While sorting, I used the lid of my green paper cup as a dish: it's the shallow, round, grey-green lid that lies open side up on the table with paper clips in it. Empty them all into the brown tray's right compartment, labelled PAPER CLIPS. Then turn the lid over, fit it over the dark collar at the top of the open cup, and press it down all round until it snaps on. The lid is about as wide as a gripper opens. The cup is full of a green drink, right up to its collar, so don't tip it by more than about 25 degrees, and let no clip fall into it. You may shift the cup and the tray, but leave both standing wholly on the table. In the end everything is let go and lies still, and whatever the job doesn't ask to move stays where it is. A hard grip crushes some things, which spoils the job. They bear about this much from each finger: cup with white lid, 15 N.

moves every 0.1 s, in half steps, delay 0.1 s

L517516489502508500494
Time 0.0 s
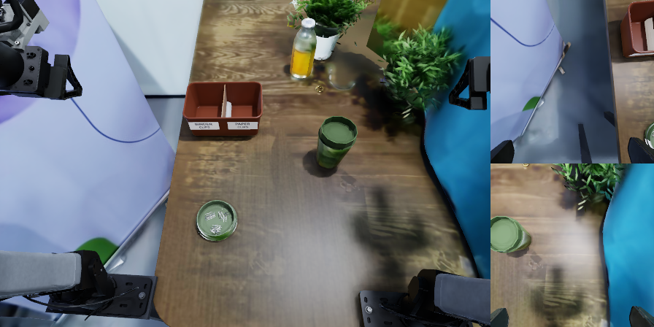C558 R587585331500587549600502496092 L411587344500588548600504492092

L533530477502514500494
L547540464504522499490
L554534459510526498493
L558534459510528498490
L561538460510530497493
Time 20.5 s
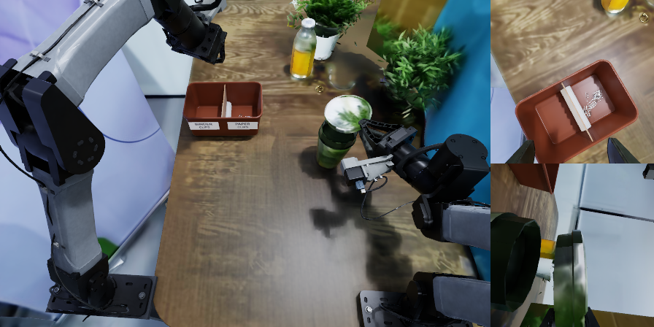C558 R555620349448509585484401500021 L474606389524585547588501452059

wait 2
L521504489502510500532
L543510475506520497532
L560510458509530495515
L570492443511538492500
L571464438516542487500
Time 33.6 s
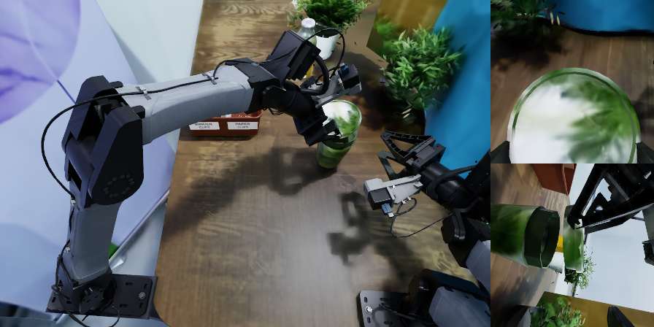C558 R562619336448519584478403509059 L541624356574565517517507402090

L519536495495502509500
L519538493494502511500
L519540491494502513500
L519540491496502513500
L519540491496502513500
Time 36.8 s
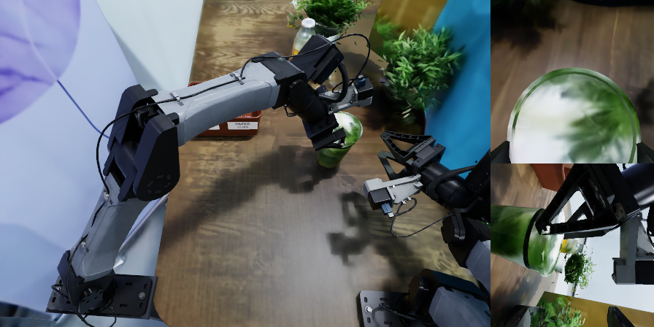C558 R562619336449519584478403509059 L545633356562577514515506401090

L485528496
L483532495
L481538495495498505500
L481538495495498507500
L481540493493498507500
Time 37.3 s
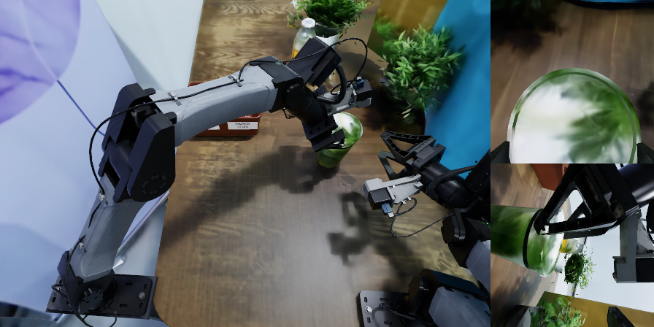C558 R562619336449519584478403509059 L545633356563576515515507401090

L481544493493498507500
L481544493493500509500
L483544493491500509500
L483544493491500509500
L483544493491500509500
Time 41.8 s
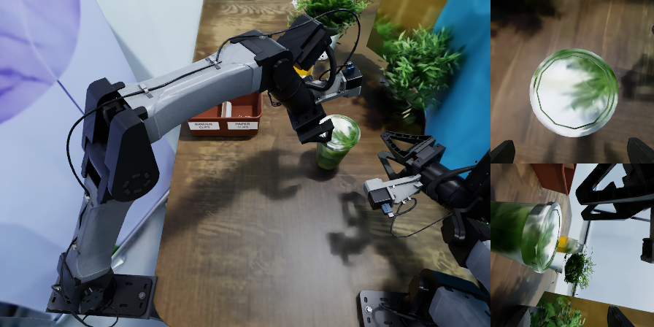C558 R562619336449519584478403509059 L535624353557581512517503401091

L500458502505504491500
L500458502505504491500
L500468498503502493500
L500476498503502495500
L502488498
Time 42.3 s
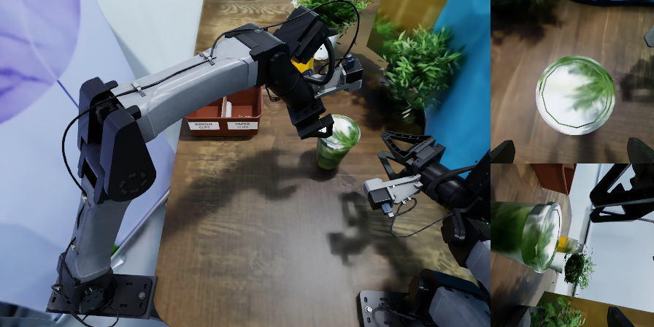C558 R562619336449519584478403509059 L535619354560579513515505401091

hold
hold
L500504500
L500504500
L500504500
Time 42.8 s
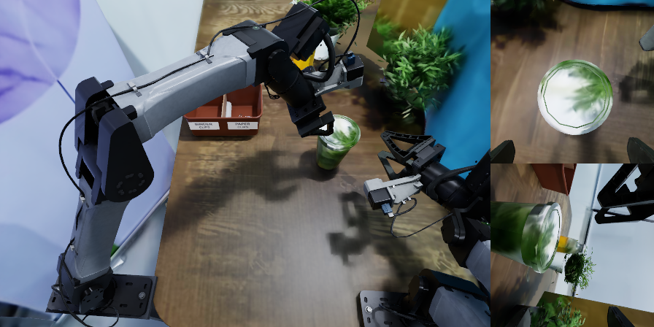C558 R562619336449519584478403509059 L535618354561578513515505401091

L500504500
L500504500
L500504500
L500504500
L500504500
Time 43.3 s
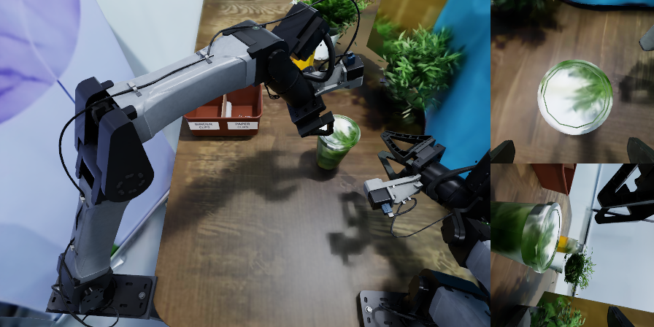C558 R562619336449519584478403509059 L535618354561578513515505401091

hold
hold
hold
hold
hold
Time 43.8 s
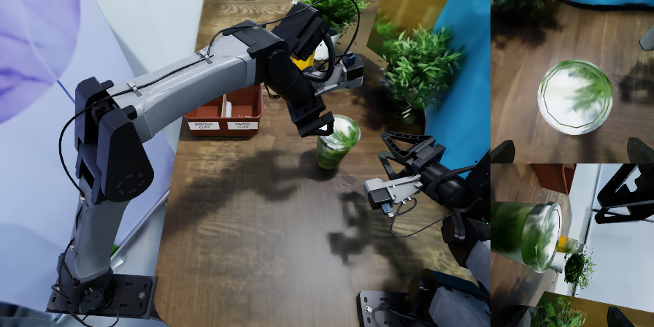C558 R562619336449519584478403509059 L535618354561578513515505401091

done
